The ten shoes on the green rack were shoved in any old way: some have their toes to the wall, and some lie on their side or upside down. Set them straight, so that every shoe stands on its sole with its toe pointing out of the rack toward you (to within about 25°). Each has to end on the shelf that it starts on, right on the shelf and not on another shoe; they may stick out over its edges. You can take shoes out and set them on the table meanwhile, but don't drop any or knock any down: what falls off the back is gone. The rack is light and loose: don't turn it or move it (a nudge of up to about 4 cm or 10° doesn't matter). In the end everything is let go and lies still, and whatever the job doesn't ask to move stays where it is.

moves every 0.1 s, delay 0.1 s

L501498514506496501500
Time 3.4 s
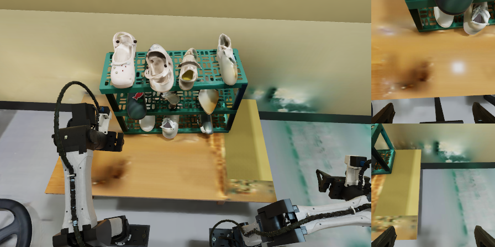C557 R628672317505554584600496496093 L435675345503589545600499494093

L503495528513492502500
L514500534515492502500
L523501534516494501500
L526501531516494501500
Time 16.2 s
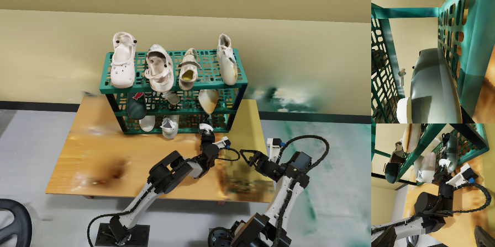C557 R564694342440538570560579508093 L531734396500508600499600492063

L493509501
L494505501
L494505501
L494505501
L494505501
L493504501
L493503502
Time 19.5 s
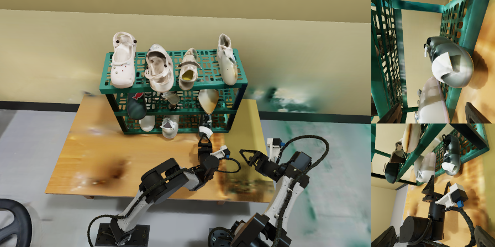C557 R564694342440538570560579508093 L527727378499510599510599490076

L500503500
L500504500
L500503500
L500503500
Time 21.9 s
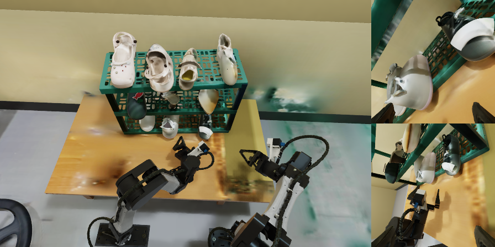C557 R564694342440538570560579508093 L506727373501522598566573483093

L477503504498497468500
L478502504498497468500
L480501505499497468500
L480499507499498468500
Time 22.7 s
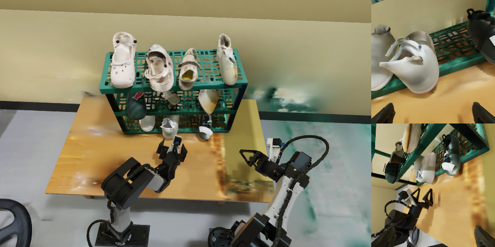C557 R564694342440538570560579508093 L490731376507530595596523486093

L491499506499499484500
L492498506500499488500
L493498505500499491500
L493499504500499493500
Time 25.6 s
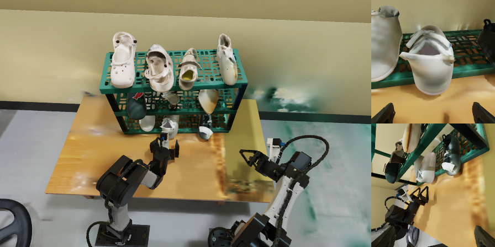C557 R564694342440538570560579508093 L483731380510532594599499490093

L504513532501502502500
L504513530500502502500
L505512530
L506512530
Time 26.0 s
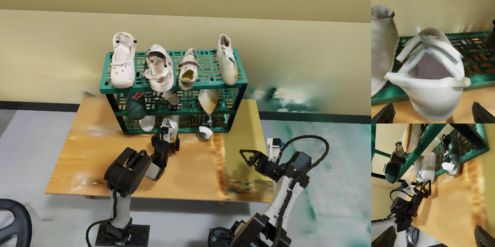C557 R564694342440538570560579508093 L483734391510530595599500489093

L504515525500501501500
L503519515
L503520510
L503517506
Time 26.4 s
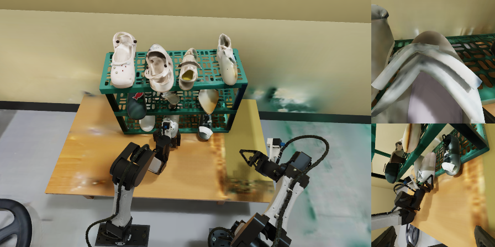C557 R564694342440538570560579508093 L484737398511530595599500489093

L502511506
L502507505500500501460
L502505505500500501460
L502505504500500501460
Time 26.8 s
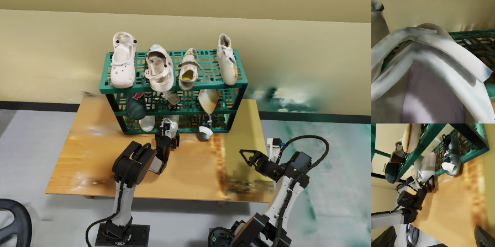C557 R564694342440538570560579508093 L485740398511530595599500488079

L502505504500500501460
L502505504500500501460
L505490507503501500490
L508476510507503499490
L510463512510504498490
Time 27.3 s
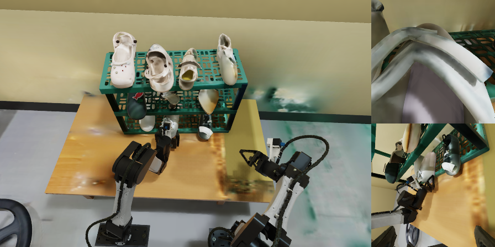C557 R564694342440538570560579508093 L485740398511530595599500488079

L511456501509508499490
L513448490507513499490
L515444476507519500490
L515442469508523499490
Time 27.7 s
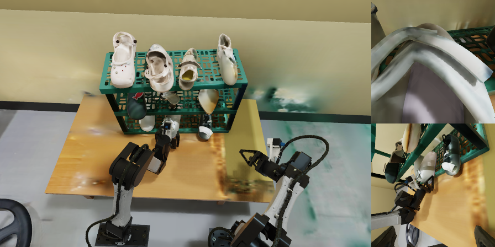C557 R564694342440538570560579508093 L486737396518533593598501481079

L513451477509519498490
L512458475508521499490
L513462471508523500490
L513463463507527500490
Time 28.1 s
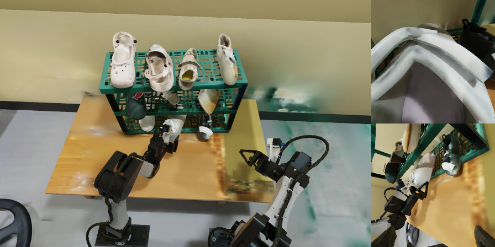C557 R564694342440538570560579508093 L487730386534535587593501463079

L514459463509529499490
L515458464510531498490
L515460464510532498490
L514462463510533498490
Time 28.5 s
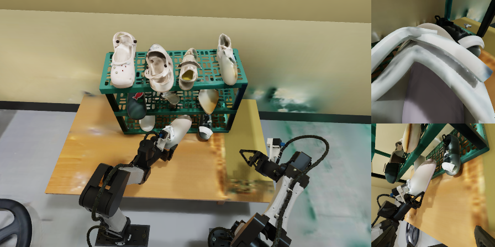C557 R564694342440538570560579508093 L487726374554537576581501442079

L514464462510533497490
R496499503500499503500 L513466462511534496490
R492499507500499507500 L513467461511534496490
R479504509498494512500 L512469463511534495490
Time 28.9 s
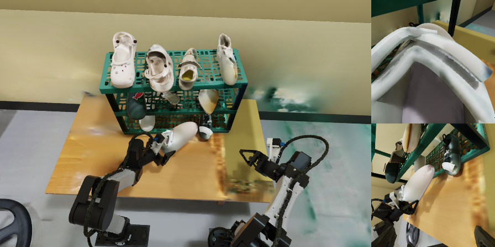C557 R563694343439538569559580509093 L486720364572534560564500423079

R469509510496491517500 L512469464512534495490
R475508508497492514500 L512471473511527495490
R474508507497492515500 L511474475511525494490
R475505506497492514500 L510476476510524493490
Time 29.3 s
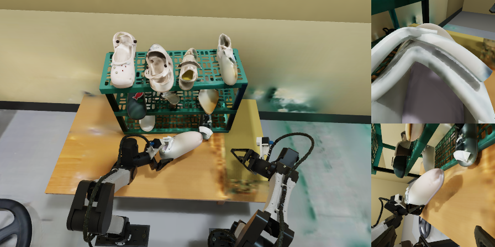C557 R554698344428532562547588510093 L487718355585531542544500410079

R475504506497492513500 L508478479509522493490
R478504504497493512500 L508479483508520493490
R483504503497494510500 L508481485507518493490
R485504502497494508500 L508484487506517492490
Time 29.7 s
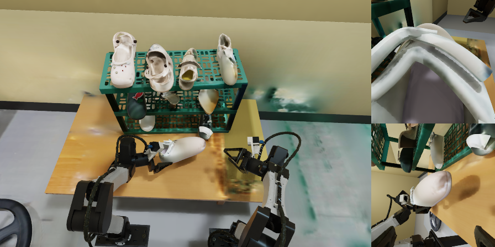C557 R546700345420525554535593510093 L487717351591527530531502405079

R488504502498495507500 L507485488505515493490
R490504501498496506500 L506485489505513493490
R492504501498497505500 L505483490505512493490
R493503501499497505500 L505484491504512492490
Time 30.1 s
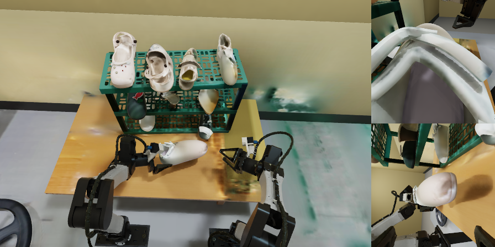C557 R541701345415521549529595509093 L488717349594525524524503403079

R493504501499497504500 L505484492504512492490
R492504500498497504500 L506484492503511492490
R494503501499497503500 L505484492503510493490
R497502501499498503500 L505483493503509493490
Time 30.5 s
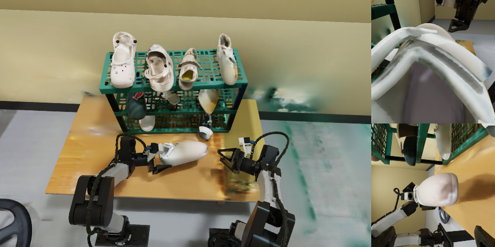C557 R539702345413519546525596508093 L488717348595523520520503402079

R499502502 L505484494503509493490
L504484494503508493490
L504485494503508494490
L504484494503507494490
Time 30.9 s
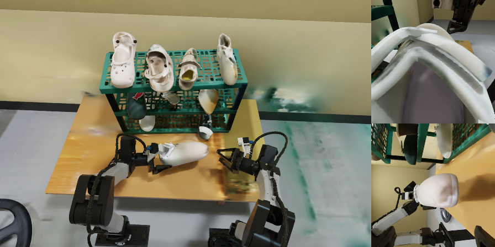C557 R538703345413518545524597507093 L488717348596523519519503402079

L504484494502507494490
L504484494502507493490
L504484494502507493490
L504484494502507493490
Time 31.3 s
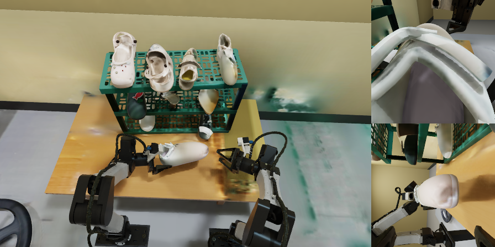C557 R538703345412517545523597507093 L488717348596523519518504402079

L504484494503507494490
L504484494503507494490
L504485495502507494490
L504486495502506494490
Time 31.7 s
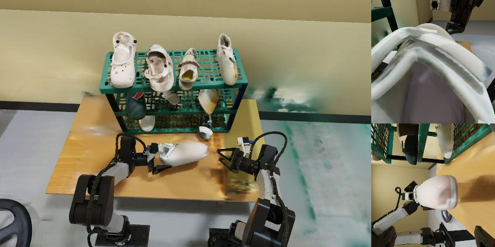C557 R538703345412517545523597508093 L488716348596522518517504402079

L503487495502506495490
L503488495502506495490
L503488495501506495490
L503488495501506495490
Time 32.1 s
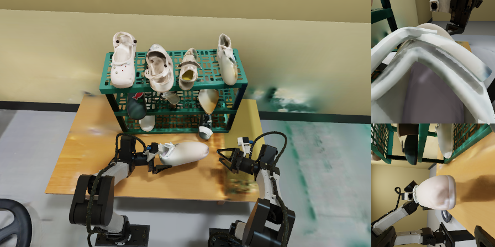C557 R538703345412517545523597508093 L488716348596522517517504402079

L503488495501505495490
L503489495501505495490
L503489495501505495490
L503489495501505495490
L503489494501505495490
L503489494501505495490
L503489494501505495490
L503489494501505495490
L503489494501505495490
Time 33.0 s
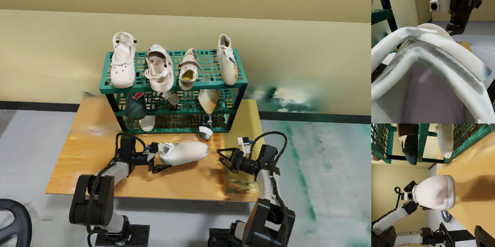C557 R538703345412517545523597508093 L488715348596521517517505402079

L503490495501505495490
L502491495501504496490
L502492495501504496490
L502492496501504497490
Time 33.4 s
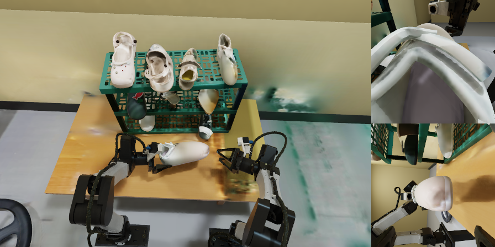C557 R538703345412517545523597508093 L489715348597520516516505401079

L502492496501504497490
L502492496500504497490
L502492496500504496490
L502492496501504496490
L502492496501504497490
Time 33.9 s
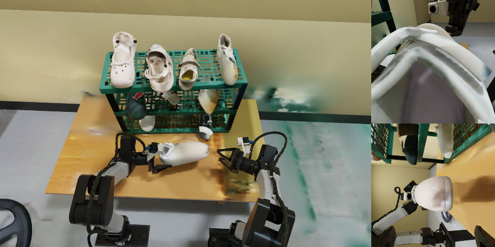C557 R538703345412517545523597508093 L489715347597520516516504401079

L502492496501504497490
L502493496501504497490
L502492496501504497490
L502492497501504497490
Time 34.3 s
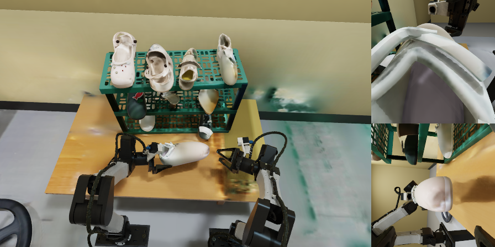C557 R538703345412517545523597508093 L489715347597520516516504401079

R499500508500501498500 L502493496501503497490
R497501516501502496500 L502494496500503497490
R484502521501499495500 L502495496500503497490
R474504525501497494500 L501495496500503498490
R475503523502498494500 L501496497500503498490
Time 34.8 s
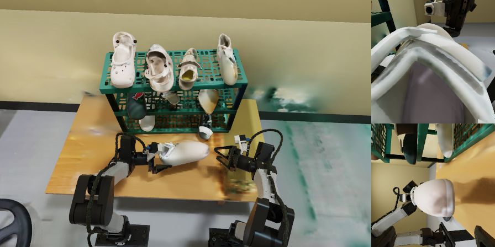C557 R534703348411518541524597507093 L489715347597520516515504401079

R478504521501500495500 L501496497500502498490
R482503519502501496500 L501495498501502498490
R482505516501501497500 L501495498501502498490
R488505513501502498500 L501496498501502498490
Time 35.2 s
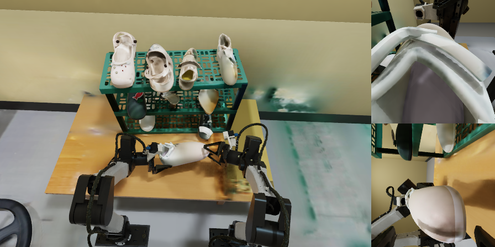C557 R525705351409521535526596507093 L489715347597520516515504401079

R492503512502503498500 L501496498
R493501511503503498500 L501496498
R492500510503503498500 L501497498
R493500509503502499500 L501497498
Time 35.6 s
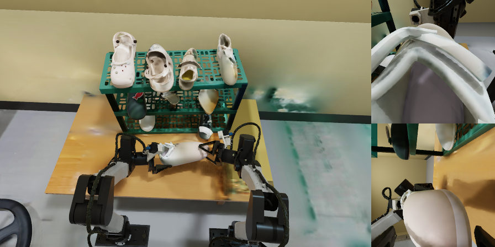C557 R521707352408522533526596506093 L489715347597520516515505401079

R495500509503503499500 L501497498
R495500509503502499500 L501498498500501499490
R494500508503502499500 L501498498
R496499508503502499500 L501498498
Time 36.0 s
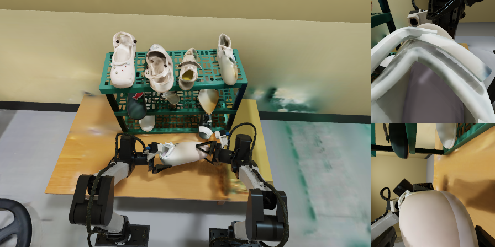C557 R518708353408522532525597506093 L489714348597520516515505401079

R498498508503502499500 L501499499
R499498508503503499500
R499499507503503498460
R500498507503503498460
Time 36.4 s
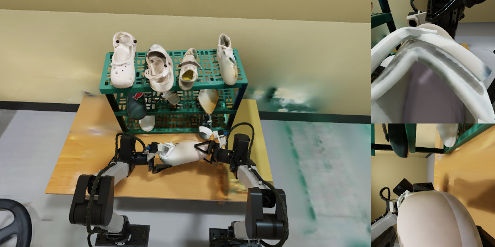C557 R516708353407521531524597506084 L489714348597520516516505401079

R501499507503503498460
R502502507503503497460 L501496499
R502502507503503497460 L501496500
R502502507503504497460 L501496500
